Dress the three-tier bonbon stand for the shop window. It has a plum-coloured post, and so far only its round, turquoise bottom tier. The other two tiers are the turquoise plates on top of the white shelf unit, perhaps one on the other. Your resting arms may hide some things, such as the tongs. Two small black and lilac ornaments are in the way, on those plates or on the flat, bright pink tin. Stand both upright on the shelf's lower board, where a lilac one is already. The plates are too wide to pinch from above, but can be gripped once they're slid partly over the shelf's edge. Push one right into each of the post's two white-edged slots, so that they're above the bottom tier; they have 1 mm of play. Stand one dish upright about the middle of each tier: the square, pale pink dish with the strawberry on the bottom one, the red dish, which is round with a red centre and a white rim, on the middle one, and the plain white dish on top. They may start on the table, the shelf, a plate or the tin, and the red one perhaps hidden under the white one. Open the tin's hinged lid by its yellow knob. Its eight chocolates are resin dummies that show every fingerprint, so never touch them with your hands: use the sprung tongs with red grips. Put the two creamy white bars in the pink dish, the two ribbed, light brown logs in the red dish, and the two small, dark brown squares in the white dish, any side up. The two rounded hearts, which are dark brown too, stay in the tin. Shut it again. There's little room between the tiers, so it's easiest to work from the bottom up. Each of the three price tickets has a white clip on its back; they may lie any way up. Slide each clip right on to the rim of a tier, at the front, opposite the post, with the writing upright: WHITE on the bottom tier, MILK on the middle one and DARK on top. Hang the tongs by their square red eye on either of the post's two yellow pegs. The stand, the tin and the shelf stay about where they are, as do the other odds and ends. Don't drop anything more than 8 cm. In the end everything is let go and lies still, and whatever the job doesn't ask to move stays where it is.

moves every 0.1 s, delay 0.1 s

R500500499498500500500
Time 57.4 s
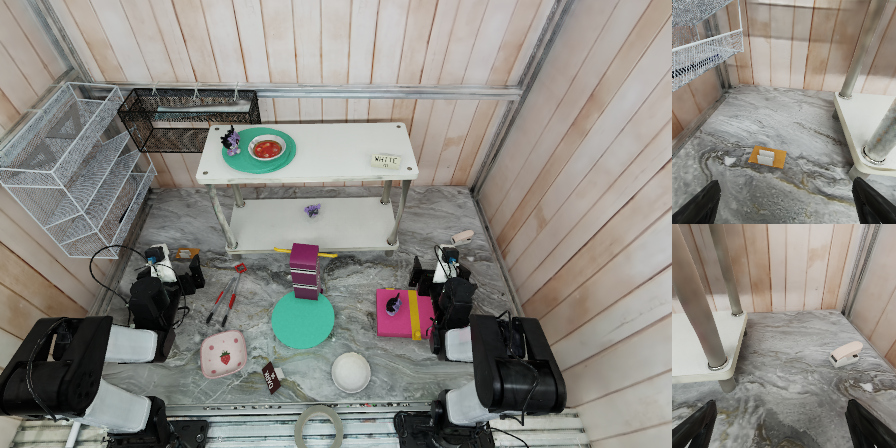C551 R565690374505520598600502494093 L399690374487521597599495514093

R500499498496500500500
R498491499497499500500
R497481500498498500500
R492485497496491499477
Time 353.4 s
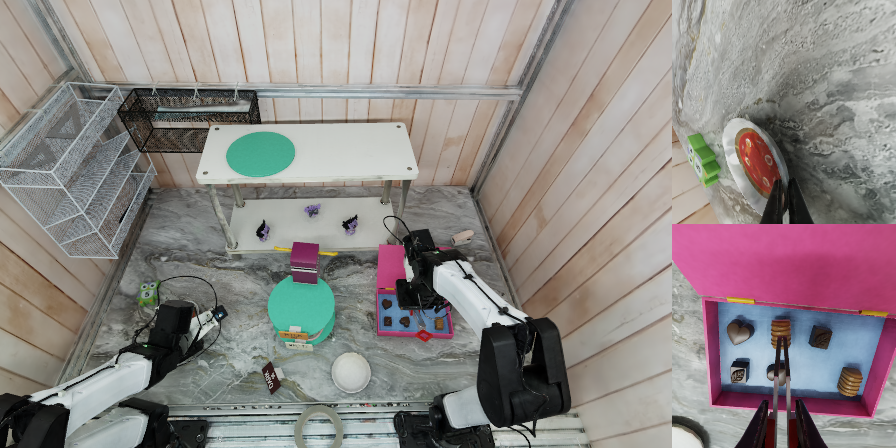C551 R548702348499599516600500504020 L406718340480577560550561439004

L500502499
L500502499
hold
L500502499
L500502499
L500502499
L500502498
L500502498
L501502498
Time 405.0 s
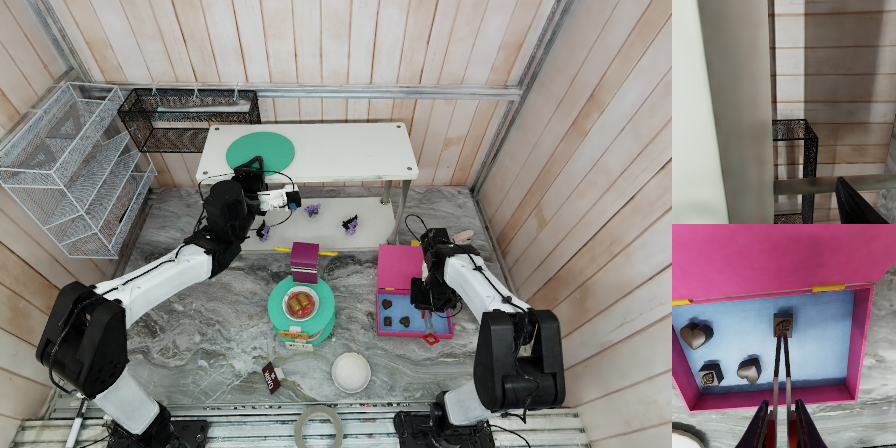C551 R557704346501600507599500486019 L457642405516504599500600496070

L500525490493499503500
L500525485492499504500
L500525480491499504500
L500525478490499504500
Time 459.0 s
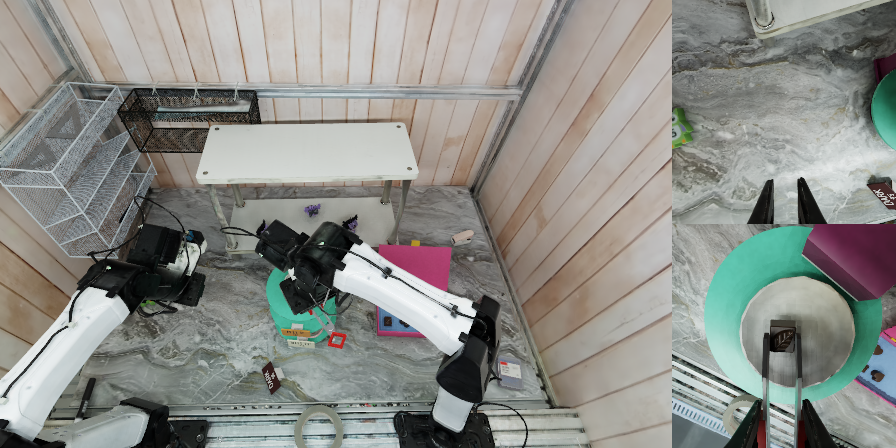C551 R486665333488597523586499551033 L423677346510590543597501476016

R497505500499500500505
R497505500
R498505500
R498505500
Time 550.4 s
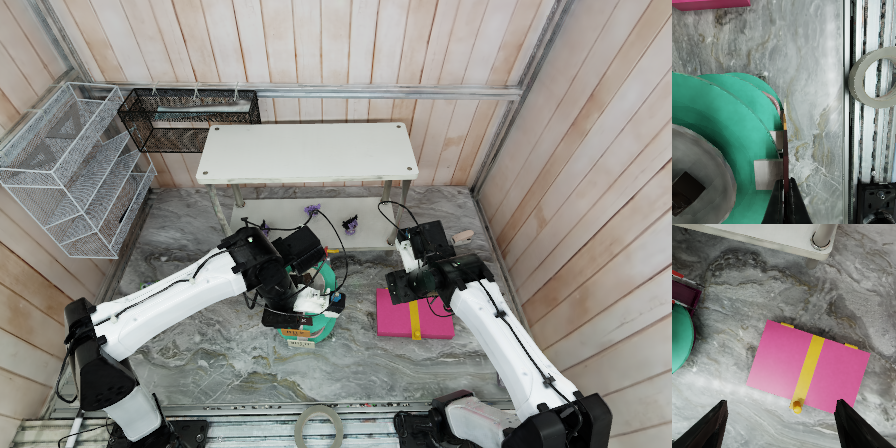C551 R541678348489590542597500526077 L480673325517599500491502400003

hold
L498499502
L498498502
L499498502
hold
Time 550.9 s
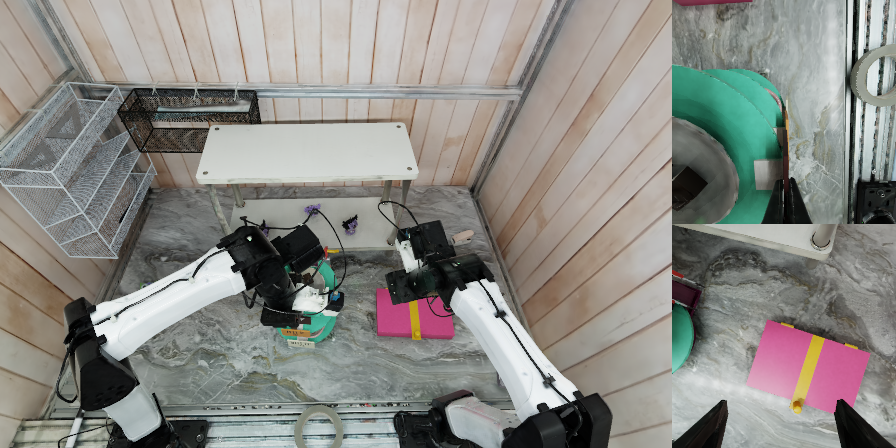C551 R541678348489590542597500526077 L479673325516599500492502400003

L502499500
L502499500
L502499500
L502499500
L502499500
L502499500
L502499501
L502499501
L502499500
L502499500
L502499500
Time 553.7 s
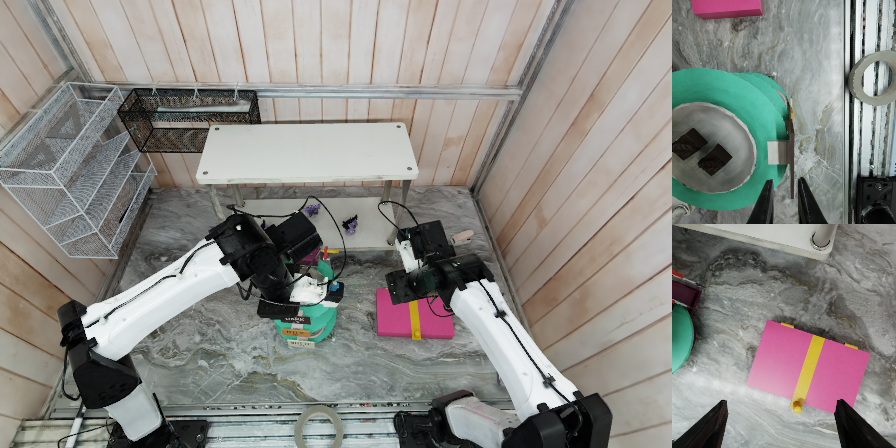C551 R541678348489590542597500526077 L479663326519598503491505400016

L476480475500499500500
L470474471501499497500
L463481469
L459491469500500499500
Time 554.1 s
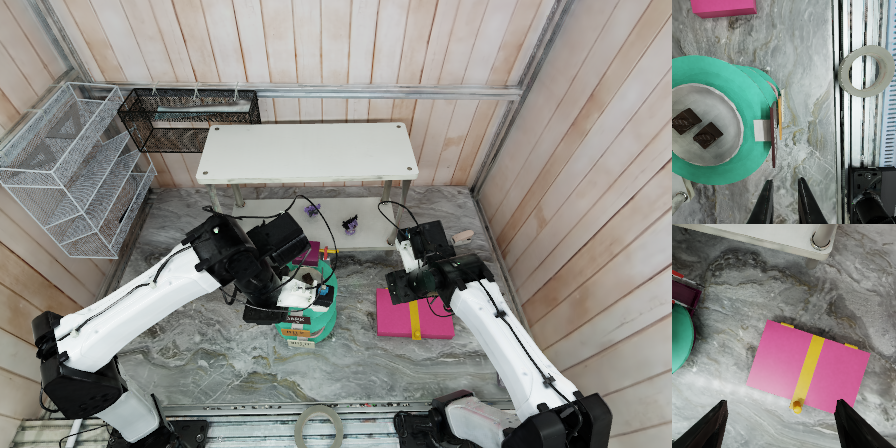C551 R541678348489590542597500526077 L473656320522597505491507401016

L460505472498501502500
L465512477497501503500
L471514482497501503500
L476512486497501503500
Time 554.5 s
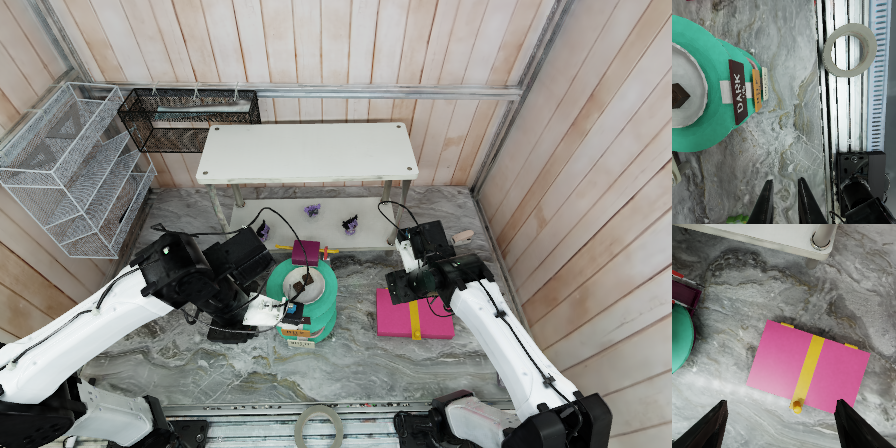C551 R541678348489590542597500526077 L462658312520598504490506401016

L481508489
L484506491498500501500
L486506491
L487506491498499501500
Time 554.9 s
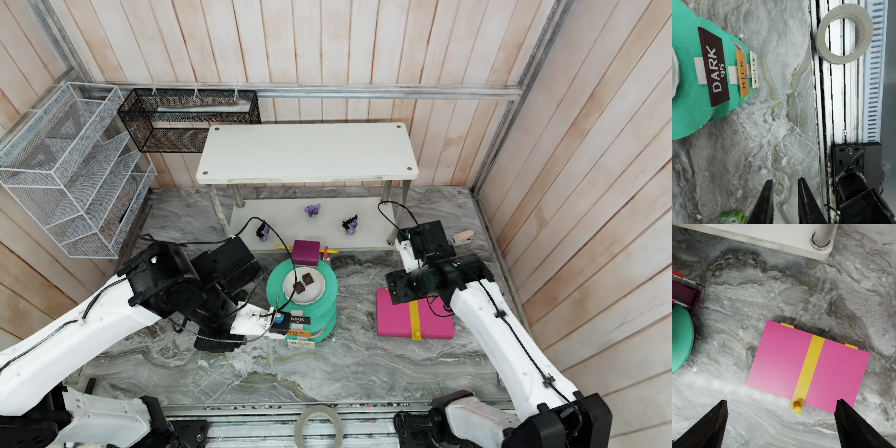C551 R541678348489590542597500526077 L457660310518598503490505401016

L488506491
L488506492
L488505493498499501500
L489505494
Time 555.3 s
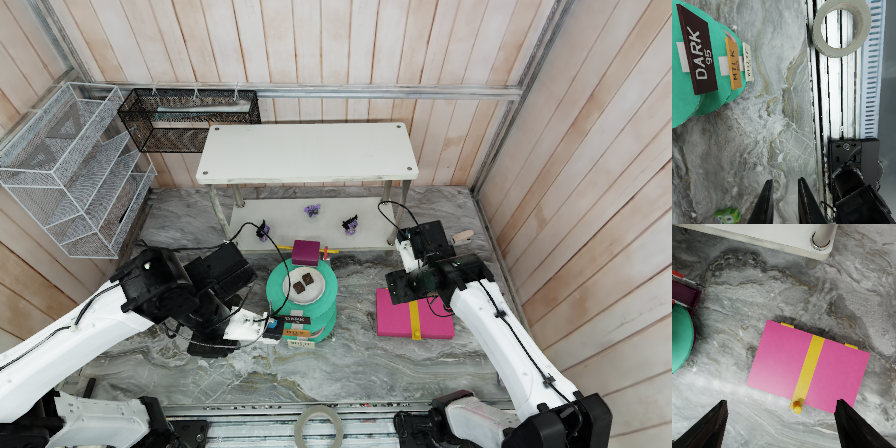C551 R541678348489590542597500526077 L454662308517598503491504401016

L492504494
L494503494
L495502495
L496502496
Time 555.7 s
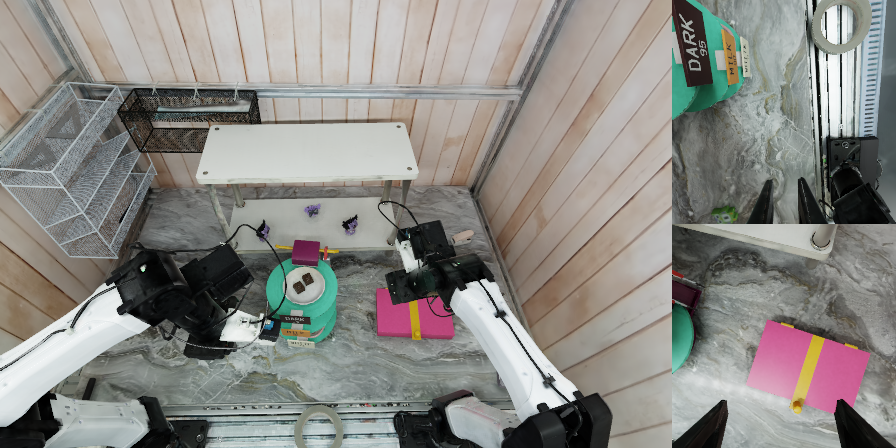C551 R541678348489590542597500526077 L453662308517598503491504400016

L496502496
L496502496
L496501496
L497500497
L498500497
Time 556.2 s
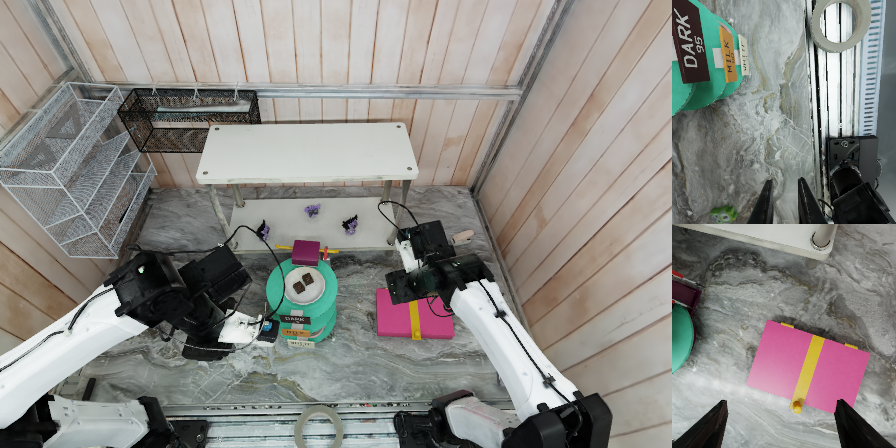C551 R541678348489590542597500526077 L452662308517598503491504400016

L499501498
L500501498
hold
hold
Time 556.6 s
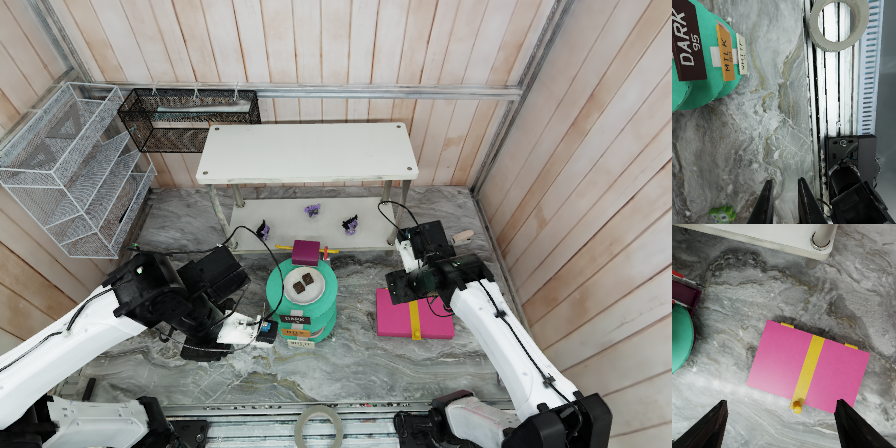C551 R541678348489590542597500526077 L452663307517599502491503400016

hold
hold
hold
hold
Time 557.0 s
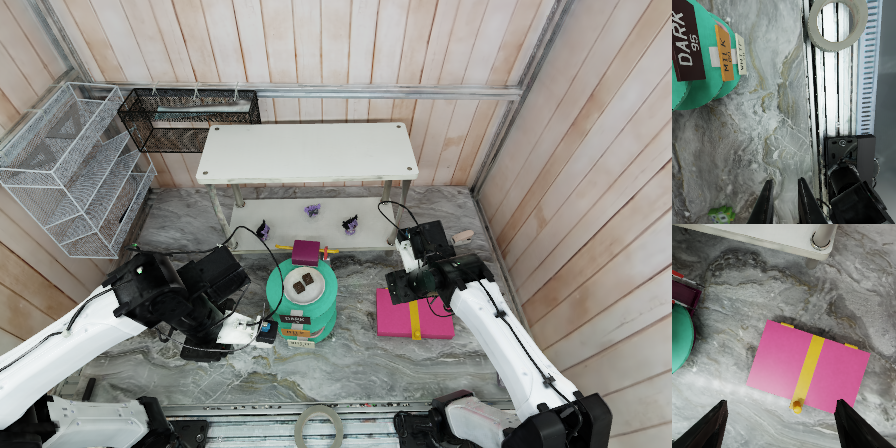C551 R541678348489590542597500526077 L452663307517599501491503400016

hold
hold
hold
hold
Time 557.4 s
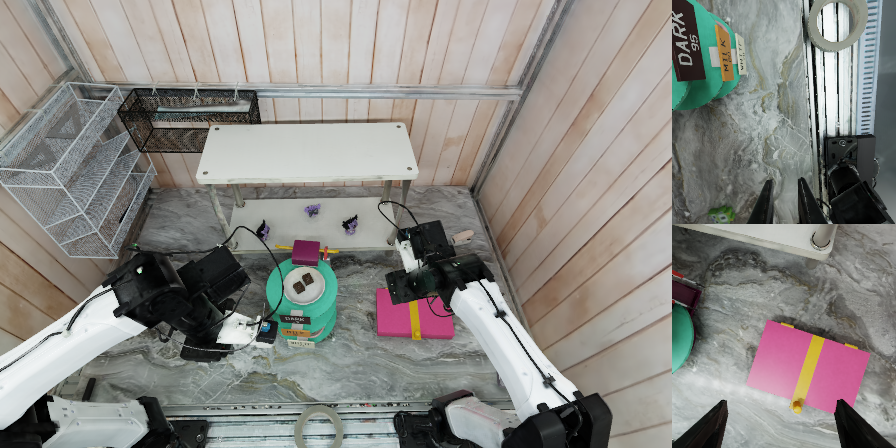C551 R541678348489590542597500526077 L452663307517599501491503400016

hold
hold
hold
hold
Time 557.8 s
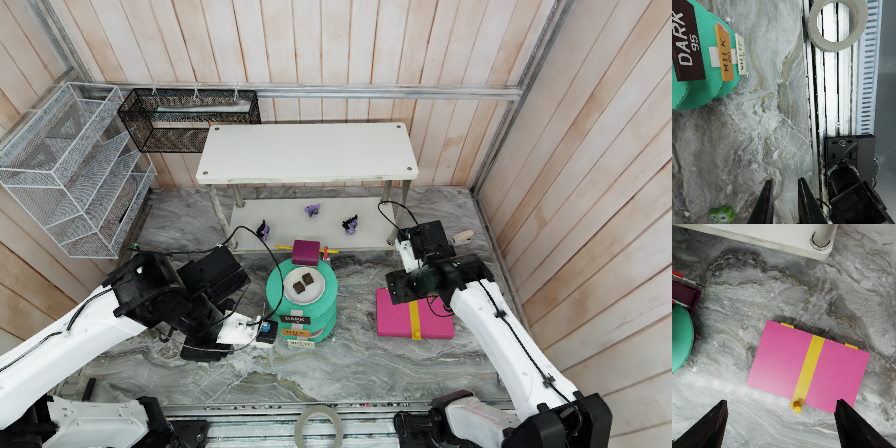C551 R541678348489590542597500526077 L452663307517599501491503400016

done
